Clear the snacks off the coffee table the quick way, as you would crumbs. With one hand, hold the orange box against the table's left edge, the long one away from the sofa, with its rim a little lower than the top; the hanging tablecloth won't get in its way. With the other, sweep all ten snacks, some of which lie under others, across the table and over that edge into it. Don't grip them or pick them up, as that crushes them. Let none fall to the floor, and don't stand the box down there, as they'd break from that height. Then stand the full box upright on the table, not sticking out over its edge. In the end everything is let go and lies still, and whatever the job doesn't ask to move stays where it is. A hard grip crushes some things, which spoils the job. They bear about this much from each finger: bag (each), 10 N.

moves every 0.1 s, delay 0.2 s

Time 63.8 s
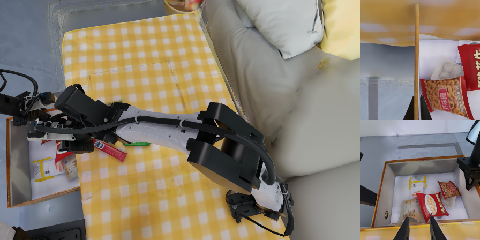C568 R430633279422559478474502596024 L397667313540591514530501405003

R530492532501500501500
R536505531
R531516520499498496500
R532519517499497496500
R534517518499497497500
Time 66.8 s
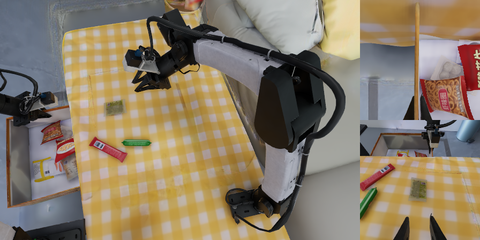C568 R478625323422557475467497594024 L397667313540591514530501405003

R503521501495500497500
R503518500496501497500
R502509501
R501503500
R501503500
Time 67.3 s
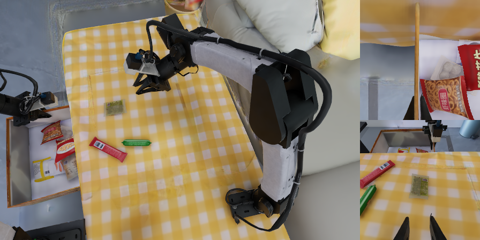C568 R479629323424558472466501594024 L397667313540591514530501405003

R501502500
R501502500
R501503500
R501503500
R501503499
R501503499
R501503499
R501503499
R501503499
R501502499
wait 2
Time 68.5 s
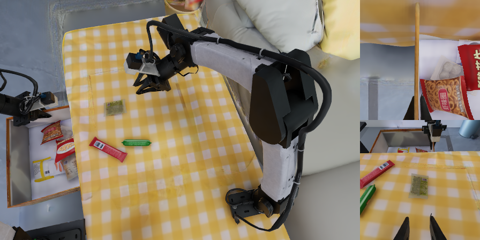C568 R479629323423558473467501594024 L397667313540591514530501405003

hold
R500509499 L495500502
R499518499 L490500505
R498531497 L489500514
R498540495499501499500 L488502522
R498535494 L489509520
R495530492497501498500 L495518511
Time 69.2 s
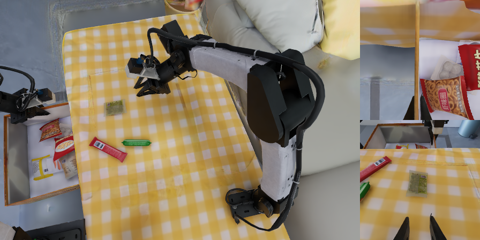C568 R478636323423558474467499595024 L396663316541590515530502405003

R490524494 L500523503495501501498
R486521492 L500522500495500501498
R482519488 L500521500495500501498
R474515485 L500521499496500502498
R468512484 L500520499496500502498
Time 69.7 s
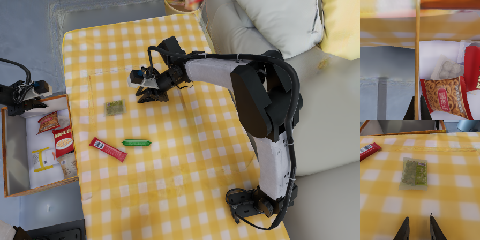C568 R477648323422558476470500595024 L395662320541589517530504405003

R461508483 L500521499495500501498
R456508482499499498500 L500521499495500501498
R453508482499499498500 L500519499496500502498
R453508482499499497500 L500512498497500502498
R454508483499499497500 L499506498
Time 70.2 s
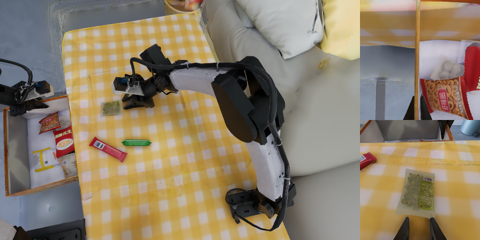C568 R464650318422557474468499595024 L395664320542590516530503405003

R454508483499499497500 L499504498
R455508482499499497500 L499504499
R455508481499499497500 L499503499
R455508480500499496500
R455508480500500496500
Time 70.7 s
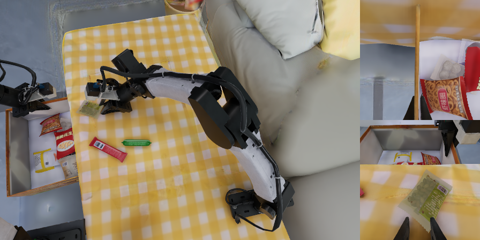C568 R446650312422556472465499594024 L395667320540590514530501405003

R455508480
R456508480
R460508481499502498500
R464508482499503499500
R476494487499505499500
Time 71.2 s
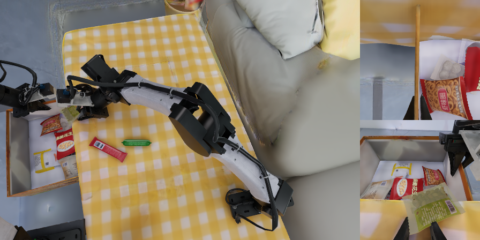C568 R429650306423557471464499593024 L395667320540591514530501405003

R486479491499506498500
R491471495500506499500
R495457498501506500500
R497442498502505501500
R498429499503505503500
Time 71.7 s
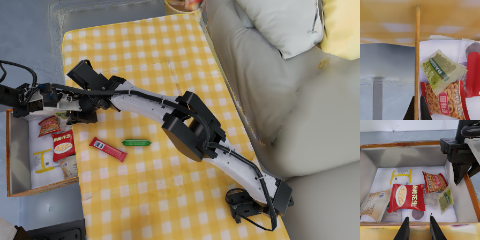C568 R423650303423558473469504595024 L395667320540591514530501405003

R495431499505503506500
R504435492505506507500
R517446484504510505500
R524453480503512503500
R526460477503513502500
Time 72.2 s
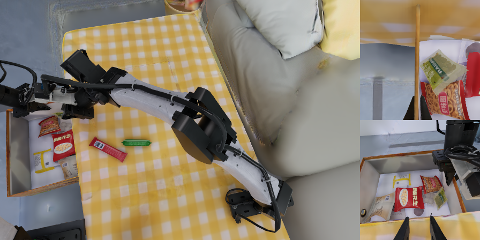C568 R426638303422559479477503597024 L395667320540591514530501405003

R528469477503514503500
R532478476502514502500
R523481483501511501500
R522481484501512501500
R525479483503513503500
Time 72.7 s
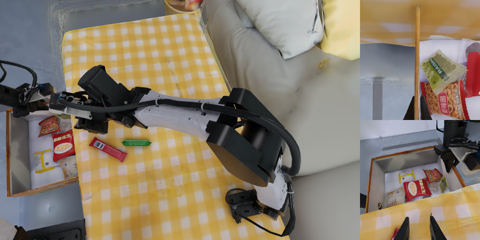C568 R439633294420560492492502600024 L395667320540591514530501405003

R531479478503514503500
R520477484503511503500
R521478486503512503500
R525481485503513503500
R532483480503515503500
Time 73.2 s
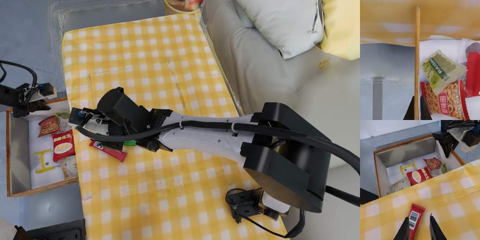C568 R452633287421561503506502600024 L395667320540591514530501405003

R521481486503512504500
R522481488503513504500
R526484487503514503500
R531485483503514503500
R521482488503512504500
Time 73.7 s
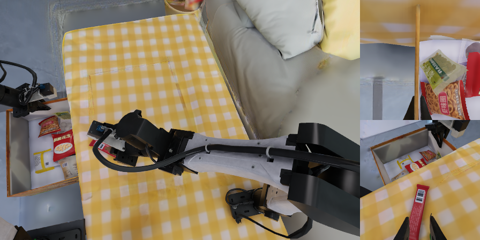C568 R464634279423562515521501598024 L395667320540591514530501405003

R518483492503512504500
R516484493503511504500
R516486492503510504500
R512484494503509505500
R509485496503508505500
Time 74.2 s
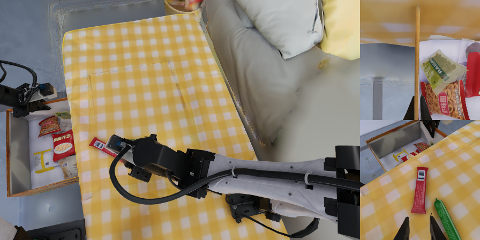C568 R475634273426563526533500595024 L395667320540591514530501405003

R507485497502506504500
R506485497502505504500
R506485496502505504500
R507487495502504503500
R507488495502504503500
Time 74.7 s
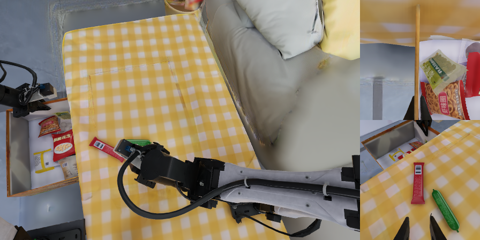C568 R479633271428562531539500592024 L395667320540591514530501405003

R504488497503503503500
R501488498503503503500
R500488499502502503500
R499488499502501503500
R499488499502501503500
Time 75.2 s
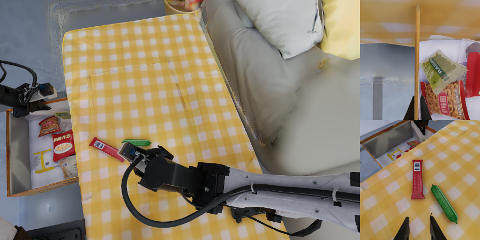C568 R481633270429561534542499591024 L395667320540591514530501405003

R499488499502501503500
R499490499502501502500
R500494500
R500497500
R499498500
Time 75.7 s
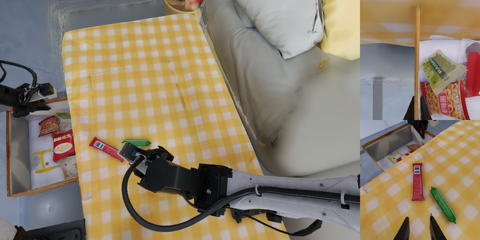C568 R481630270428559535543499590024 L395667320540591514530501405003

hold
hold
hold
R498508500500499501489
R497517500500498501489
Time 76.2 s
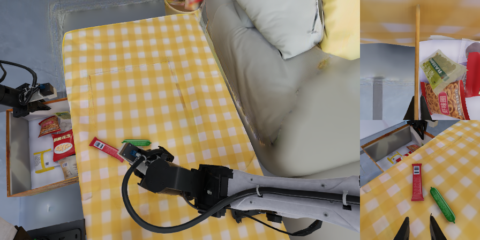C568 R481630270428559536544498590024 L395667320540591514530501405003

R497534499499498499495
R500551498499497495500
R502547497499497494500
R500541499499497495500
R494535500499496497500
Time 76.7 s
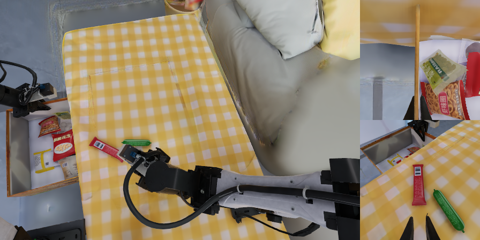C568 R479637270425556537544500590014 L395667320540591514530501405003

R491533502499496496500
R490529503499496496500
R478518508499497498500
R467509514
R461507517
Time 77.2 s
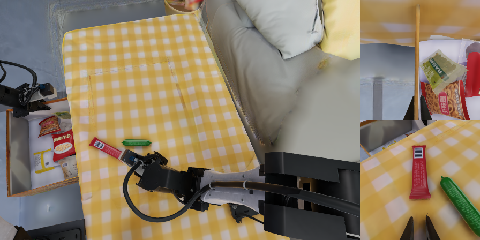C568 R477649270427559535542498591014 L395667320540591514530501405003

R462508518
R462508518500497499500
R462508519500497499500
R462509518500497499500
R462509519500497498500
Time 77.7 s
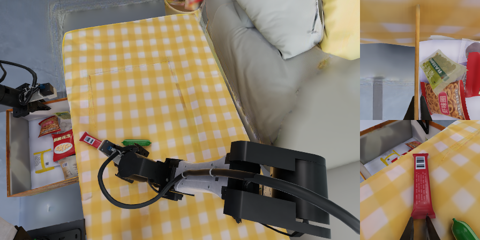C568 R462650276427558536543499590014 L395667320540591514530501405003

R463509519499497498500
R463509520499497499500
R463509520
R462509520
R463509520500497499500
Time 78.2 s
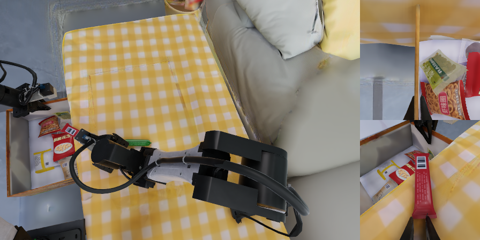C568 R446650283427558535543499590014 L395667320540591514530501405003

R463509520
R464509520
R466509520
R472500517
R478490515
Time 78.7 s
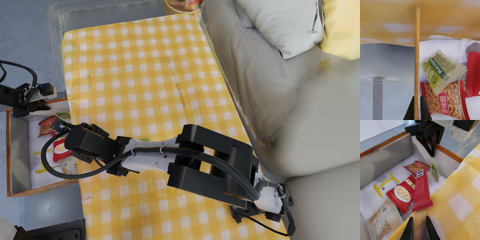C568 R431650289427558535542499591014 L395667320540591514530501405003

R488466510
R494447507
R511437504500496502500
R517418504502495507500
R528432504502493509500
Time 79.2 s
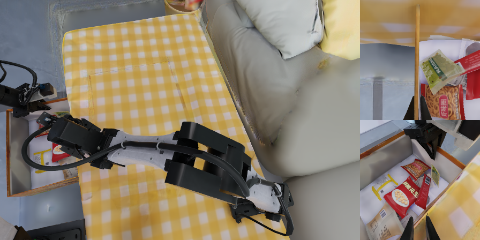C568 R428646291432565533542498591014 L395667320540591514530501405003

R538466502501491505500
R544500500500490500500
R533513499499491497500
R532507497499490499500
R533496496500489502500
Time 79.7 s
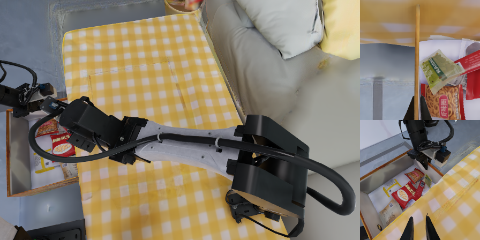C568 R441627292426559531537499593014 L395667320540591514530501405003

R540493497501488502500
R529492498501490503500
R529495496501490502500
R533499494500489502500
R541500495500488501500
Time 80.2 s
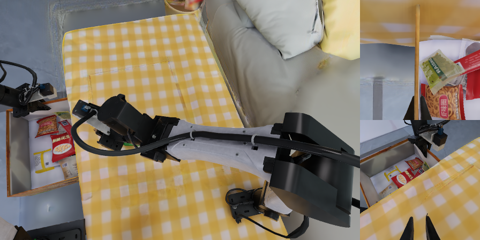C568 R455628291424560524530499596014 L395667320540591514530501405003

R530497498500490502500
R529496496501489503500
R533499493501488503500
R541501493500488502500
R529498494500489502500
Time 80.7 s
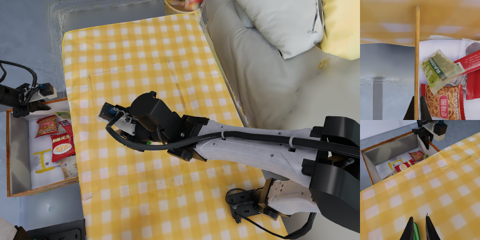C568 R470629290422561518522500598014 L395667320540591514530501405003

R529498493500489502500
R534501491500488502500
R540503491500488502500
R530500492500489502500
R525499491500488503500
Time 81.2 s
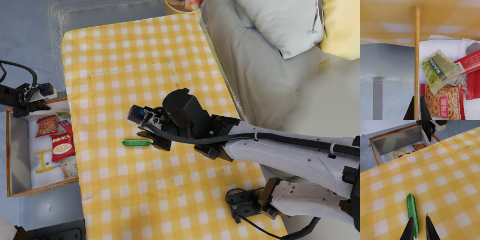C568 R485630289421561512515500599014 L395667320540591514530501405003

R522500491500489503500
R522501492500490502500
R518500492500491502500
R514499493500492503500
R512500493500493503500
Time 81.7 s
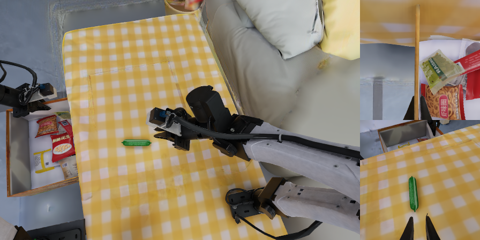C568 R496630288421561506507500600014 L395667320540591514530501405003

R511501493499493502500
R511501494499494502500
R510500495500494503500
R510500495500494503500
R508501494499495502500
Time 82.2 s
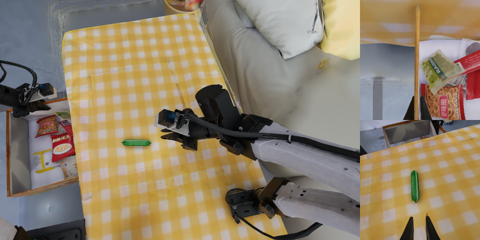C568 R501630288420560503504500600014 L395667320540591514530501405003

R505500494499495502500
R503500495499496502500
R502500496499496502500
R502500496499497502500
R502500497498497502500
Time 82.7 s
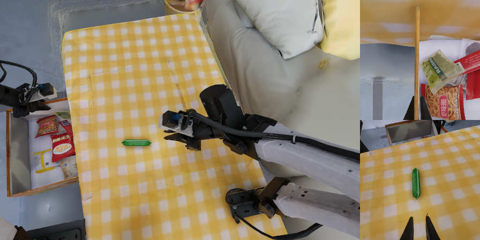C568 R502630287420560502501499600014 L395667320540591514530501405003

R501500497498497502500
R500500497
R500501498
R500502499
R501503500
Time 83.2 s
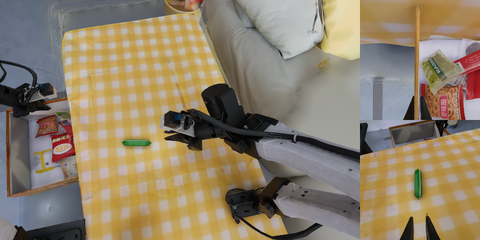C568 R503629286419558499498500600014 L395667320540591514530501405003

R501503500
R501503500
R500503500
R500502500
hold
hold
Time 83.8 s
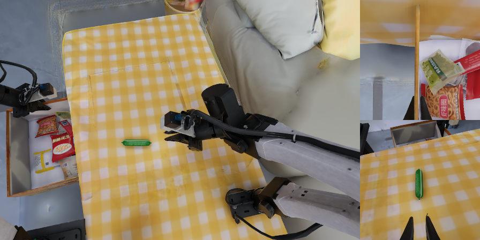C568 R503630286419558498498501600014 L395667320540591514530501405003

hold
R499509501 L498500496
R497518500 L495500491
R496531499500499500500 L500500485
R495538498 L503500479
R496533497 L503496480
R493528496499499498500 L505491487
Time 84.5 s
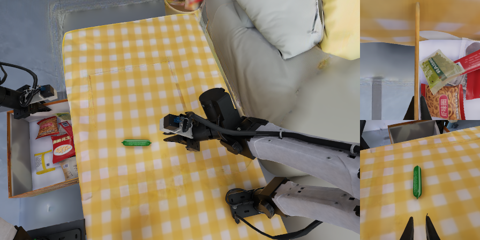C568 R502637287418557499498499600014 L395669318540590513530501405003

R487523497 L505490493
R484521497 L504491495
R484519497 L504493495
R477512499 L503494495
R470508501 L503494495
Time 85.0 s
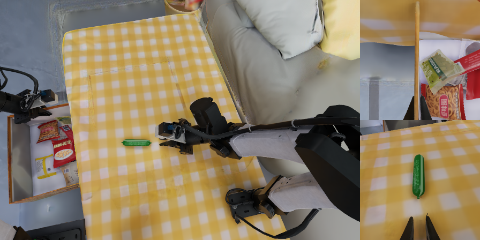C568 R498648286418558496495500600014 L396668315540591514530501405003

R463505503 L503494495
R460505504500503498500 L502494495
R460506505500504497500 L502495496
R460506505500505497500 L502496497
R461506505500505497500 L502498498
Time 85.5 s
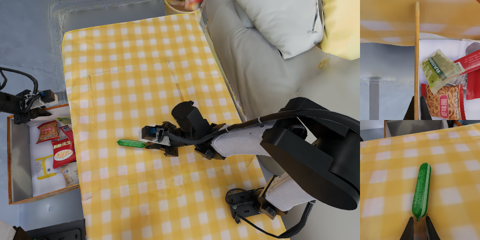C568 R486650284417556493491500600014 L397668315540591514530502405003

R461507505500505496500 L501499498
R460507505500505496500
R460507504500505497500
R460507503500505497500
R461508502500505497500
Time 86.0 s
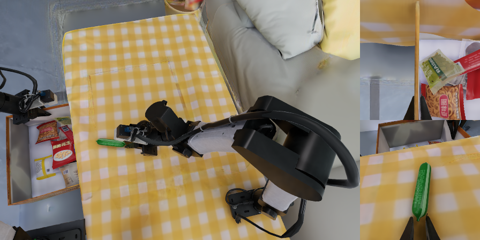C568 R470650284418556493491500600014 L397667314540591514530502405003

R461508502500505497500
R460508501500505497500
R460508501500505497500
R460508501500504497500
R460508501500504497500
